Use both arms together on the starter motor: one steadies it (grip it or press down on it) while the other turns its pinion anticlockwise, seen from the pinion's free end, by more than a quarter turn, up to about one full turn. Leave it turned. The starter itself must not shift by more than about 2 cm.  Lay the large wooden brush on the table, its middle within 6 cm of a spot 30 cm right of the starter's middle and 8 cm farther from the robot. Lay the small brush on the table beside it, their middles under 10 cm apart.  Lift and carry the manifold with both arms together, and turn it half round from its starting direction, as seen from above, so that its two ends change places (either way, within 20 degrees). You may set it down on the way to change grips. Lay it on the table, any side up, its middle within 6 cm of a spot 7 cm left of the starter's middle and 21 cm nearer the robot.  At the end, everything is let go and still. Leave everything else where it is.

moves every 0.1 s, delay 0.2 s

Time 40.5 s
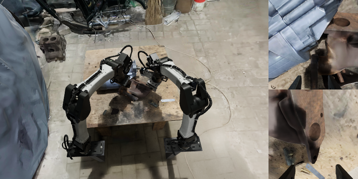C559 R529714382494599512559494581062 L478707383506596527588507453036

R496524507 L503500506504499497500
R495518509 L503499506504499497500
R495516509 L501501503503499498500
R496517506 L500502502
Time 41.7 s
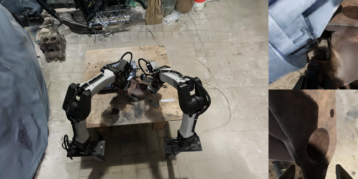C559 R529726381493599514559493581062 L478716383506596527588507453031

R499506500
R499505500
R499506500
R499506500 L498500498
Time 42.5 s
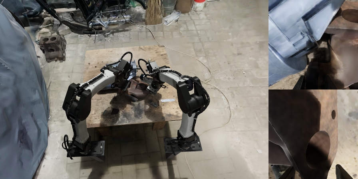C559 R529728382493599514559493581062 L478716383507596529588507453031

R500503500 L497499497
L497499497
L497499497
L497499497
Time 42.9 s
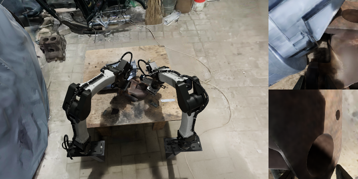C559 R529729381493599512558494581062 L478716383507596529588507453031

L497499497
L498499498
L498499498
L498499498
L498499498
L498499498
L498499498
R500500500500501500460 L498499498499500500469
R500500500500501500460 L498499498499500500469
R500500501500501500460 L500499497499500499486
R496499501500501502471 L501499497499501499485
R496499501500501502471 L501499497499501499485
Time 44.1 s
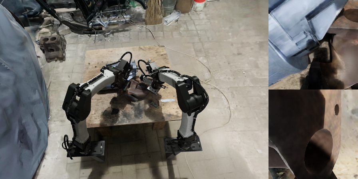C559 R530729381495599512558492581029 L477716383506596529588508454015

R496499501500501502471 L500499497
R496499501 L501499498
R496499501 L501499497
R496499501 L501499497
R496499501 L501499497
R496499501 L501499497
R496499501 L501499497
R497499501 L501499497
R497499501 L500499498
R497491505503500502490 L503488503503500498490
R497483509506500502490 L506476509507500496490
R497478508508500503490 L508470507509500494490
R496473507509500504490 L511463505511500493490
R497468503510500504490 L513456501512500492490
R498462499511501505490 L515449497513500491490
R500457493511501505490 L517444493513501491490
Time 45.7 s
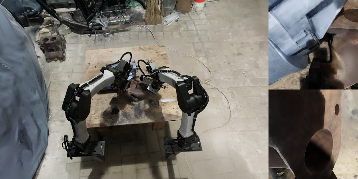C559 R530729381495599513557492582029 L477716383507596529589508455015

R502451491512502504490 L519440491513501491490
R503443492513502504490 L519433491514501491490
R504435494514502504490 L519427492515501490490
R502438504516502505490 L518430502517501490490
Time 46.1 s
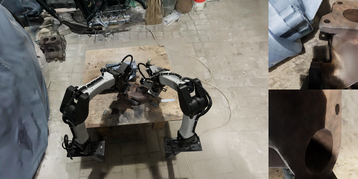C559 R530729373495600508556496582029 L478715375505597525589507455015

R497437505517501505490 L512430499518499490490
R492438502517499506490 L508431495517498491490
R487441509517493506490 L503436489516491491490
R485445517517486506490 L501442485516485491490
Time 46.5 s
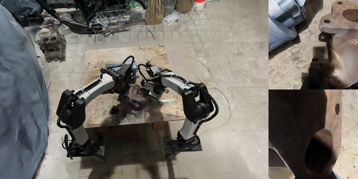C559 R531723367496600507555497583029 L479709368505597524590506456015

R482451525517481506490 L501451485515479490490
R481452532517478506490 L501456487514477490490
R476453536517476507490 L501459489514475491490
R472455539517475507490 L499463489514474491490
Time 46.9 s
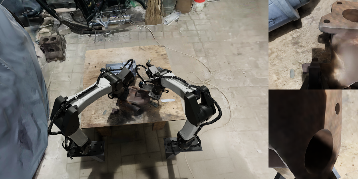C559 R529719365495600506543497590029 L477704358501597524595506469015

R468457538517474508490 L498465488513473492490
R466457535516474509490 L499467487513473493490
R464456532515474509490 L500468486512473493490
R462455532515474509490 L501469486511473493490
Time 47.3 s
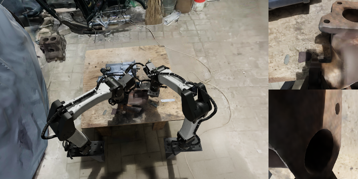C559 R524717369494600506520495598029 L476704350496597525600506493015

R460455530515474510490 L501471486511473494490
R458455528514475511490 L501472487511474495490
R456454525513475512490 L502473487510474495490
R455454524513474512490 L502474487510474496490
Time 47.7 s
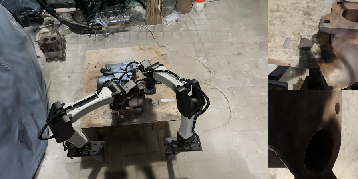C559 R518717373493600505495495600029 L475703342489597523598507519015

R453454522512474512490 L502475488509474496490
R452454521512475513490 L503476489509474497490
R452454520511475513490 L504478492508474498490
R453455520510475513490 L505479494507475498490
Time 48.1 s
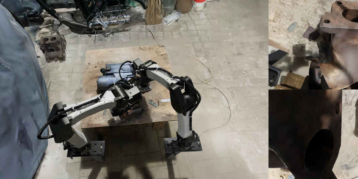C559 R508717375492600503469494595029 L475703334484597520590506544015

R454455519509475513490 L507481496506475498490
R455455516509476513490 L508482497505475498490
R458457511508482513490 L501485498504482498490
R460458508507487513490 L495487500504487499490
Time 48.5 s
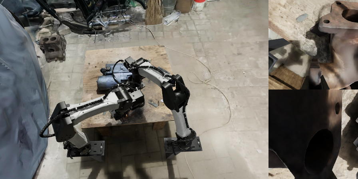C559 R497717379490599502446493584029 L475704331478596517576506565015

R463462506507493513490 L489491502504493499490
R463465507507496514490 L485496505505496499490
R469469507507499514490 L488500505505499499490
R473469509507500514490 L492501506505500499490
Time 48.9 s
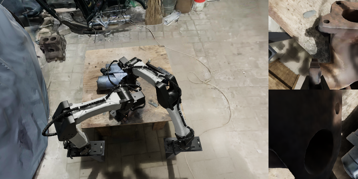C559 R489720380490599500435493576029 L475706329476596513566506575015

R478469510507501514490 L496500507505501499490
R482470510507501514490 L499501508505502499490
R483472510507501514490 L500503508505502499490
R483474510506501514490 L501505507504502500490
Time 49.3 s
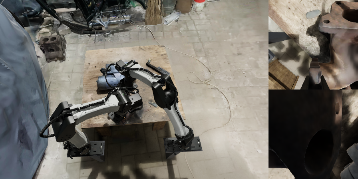C559 R486725380490600500434493575029 L472711329476596513565506576015

R486481506504501511490 L500503505503502501490
R489486502502501509490 L499501503502502502490
R491489499500501508490 L498500502501501503490
R493495497499501506490 L497502501501501504490
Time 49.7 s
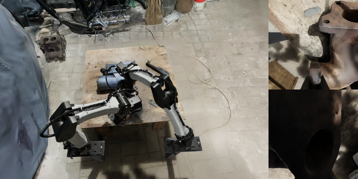C559 R486729380490600500434493575029 L472716329477596514565505576015

R495500494498501505490 L496503500500501504490
R496504493497501504490 L495504499500501505490
R497507492496501503490 L495505498500501505490
R498510490495501502490 L494506498499501506490
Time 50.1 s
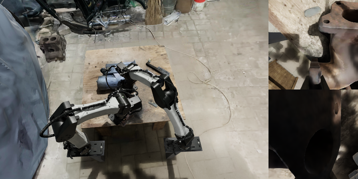C559 R486729380490599500434493575029 L472716329477596514565505576015

R499512489494501502490 L494507498499501506490
R500515488494501501490 L494507497498501506490
R501518487493501501490 L493508496498501507490
R502520486493501500490 L493509496498501507490
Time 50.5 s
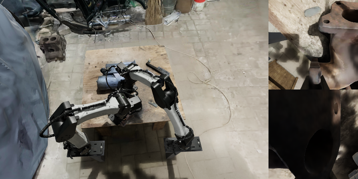C559 R486729380489599501434492575029 L472716329477596514565505576015

R502520486493501500490 L493509496498501507490
R502520486492501499490 L493509496498501507490
R502520486492501499490 L493509496498501507490
R502520486492501499490 L493509496498501507490
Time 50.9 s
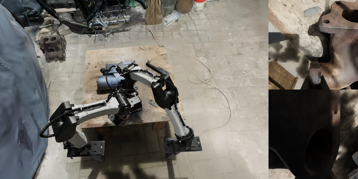C559 R486729380488599501435492575028 L472716329477596514565504576015

R502520486492501499490 L493509496498501507490
R502520486492501499490 L493509496498501507490
R502520486492501499490 L493509496498501507490
R502520486492501499490 L493509496498501507490
R501510493496501499540 L496505498499501503538
R501501500500500500540 L500500500500500500538
R501501499500500500532 L502500501500500499528
R502499498 L506498502
R503492497 L506491502
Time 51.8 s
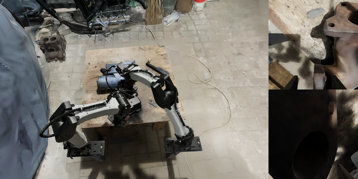C559 R485730380487599502436490576066 L470717328475596513565506576051

R504486496 L506485502
R504468496 L505467503
R504450496 L504451504
R507439492499500499500 L494449511500506498500
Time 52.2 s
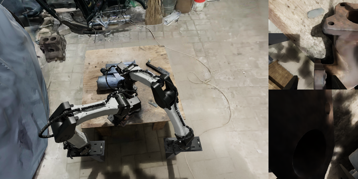C559 R485729381487599503436489576067 L471715328476596513565506576052

R514439484497502499500 L480457514499512498500
R521450475498509501500 L468472518498519499500
R524452472501516505500 L468480521498526498500
R525455470504520509500 L471486522498531498500
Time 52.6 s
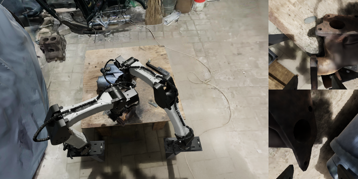C559 R483717382485599505437487577067 L469702332482597516568501573052

R519459475507523512500 L473491523497534497500
R512465480509524514494 L478492526498535496500
R507469482510525515494 L481491528499536494500
R504471482511525515495 L485491531500538493505
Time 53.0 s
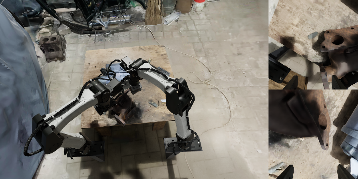C559 R492707372482598508454484587066 L456697338488598516582501558052

R503470483512526514500 L487491534501538492505
R500471483512526514500 L493492539502539491500
R499473483513527514500 L499491545503539490500
R494478478509527515495 L514494552505539491500
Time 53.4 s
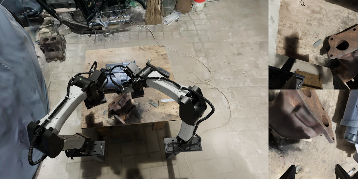C559 R494702363474595519478475594061 L445696343496599513594499534056

R489481474506528517495 L525499557507538492500
R482485474503528518495 L539505553509537493500
R479489474502529519500 L546507549510535493500
R475492478501529520500 L553508544511534493500
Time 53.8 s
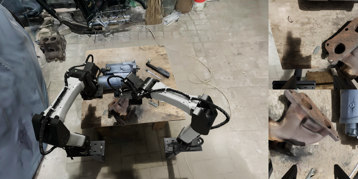C559 R491699352469590529502470595056 L444697354506599509600494503056

R474494480501530520500 L558508541511533493500
R472494483501530521500 L559509540511532493505
R470495485501530521500 L559510539511532493505
R473497489501528519494 L559510539511531493500
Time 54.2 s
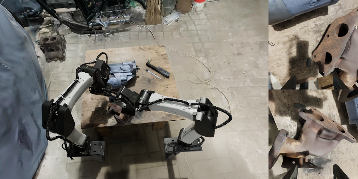C559 R483702341464587534528476593054 L456703362511599509596492472057

R475501492501526517494 L559510538511530493500
R481502496501522514500 L556508535510528493500
R485501498501519512500 L553507533510526493500
R490497502502515510500 L545505529509522493500
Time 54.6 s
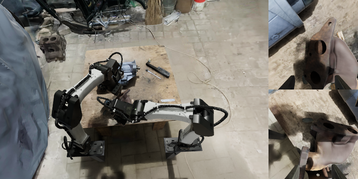C559 R474703332459583539551485585049 L470708368516598508583491445061

R493496504503512508500 L541504526508519493500
R497495507504508505500 L533502523507514493500
R499495508505506503500 L529501521506511494500
R500495508505504502500 L524499518505508494500
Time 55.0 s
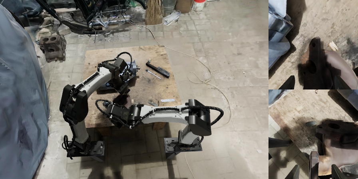C559 R471704330458581542562491578049 L479712373519598508571492430061

R500495507505503501500 L521498516505506494500
R500495507505502501500 L519498515504505494500
R500495506505502501500 L518499514504504495500
R500494507505501501500 L518499514504504495500
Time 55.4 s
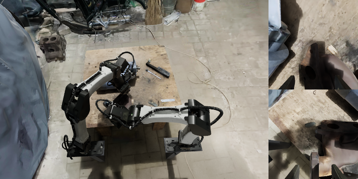C559 R470704330458580543564492576049 L481712374520598508568492427061

R500494507505501501500 L518499514504504495500
R500495507505501501500 L518499515504503495500
R500495507505501501500 L518499515504503495500
R500494507505501501500 L518499515504503495500
R501495506505501501500 L518499515504503495500
R501495506505501501500 L518499514504503495500
R501495507505501501500 L518499514504503495500
R501495506505501501500 L515499512503503495500
R501495506505501501500 L513498510503503496500
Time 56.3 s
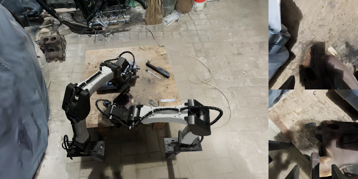C559 R470704330458580543564492576049 L482712375520597509567493426061

R502495506505501500500 L512498510503502496500
R502495506505501500500 L512499510503502496500
R502495507505501500500 L512499510502502496500
R502495506505501500500 L511499510502502496500
R502496506505501500500 L511499509502502496500
R502495506505501500500 L510499509502502497500
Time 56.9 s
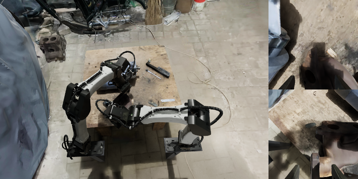C559 R470704330458580543564492576049 L483712375521597509566493425061

R502495506505501500500 L510499509502502497500
R502496506505501500500 L510499509502502497500
R502495506505501500500 L510500509502502497500
R502495506505501500500 L510500508502502497500
R502495506505501500500 L508500507502501497500
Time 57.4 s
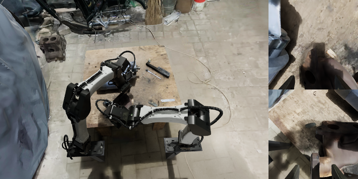C559 R470704330458580543564492576049 L483712376522597509566492425061

R502495506505501500500 L508499506502501497500
R502496506505501500500 L508499506502501497500
R501496506504501500500 L507499505502501497500
R501497504 L507499505502501498500
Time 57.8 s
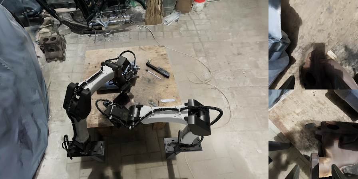C559 R470704331458579544565491576049 L483712376522597510566492425061

R500497503 L507499505502501498500
R500497503 L507499505
R503508500502498501500 L506513504501500498500
R507520497502497501500 L504527503501499498500
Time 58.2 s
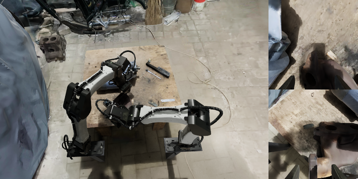C559 R470704331459579546565490575049 L484712377523597510566492425061

R507522497502497500500 L503537501501498498500
R502512498502496502500 L502540500500497498500
R494500500503497505500 L505530504502498498500
R494500501502497505500 L507521507503498497500
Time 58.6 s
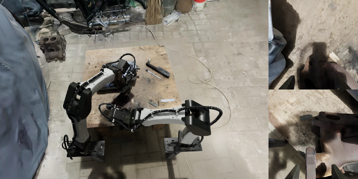C559 R474712330462581545564488576049 L483718376522597509566492425061

R496501500502498504500 L506517507502498497500
R497504500501498502500 L504517504
R499506500 L503519502
R500508499 L502520501
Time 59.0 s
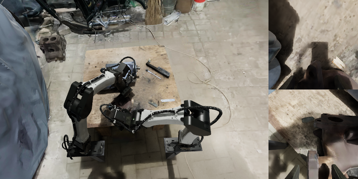C559 R473714330458578546564490576049 L484724377524596512566493425061

R501508499 L501518499
R502508499 L499516498
R503507499 L498514497498498502500
R503507498 L497513497498498502500
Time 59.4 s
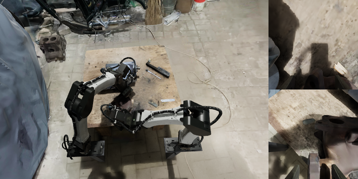C559 R472714331456577546564491576049 L485726378526596513566493425061

R503507498500498498500 L497513497498498502500
R503507499500498498500 L497513497498498502500
R503507498500498497500 L497513497498498502500
R504507498500498497500 L497513497498498502500
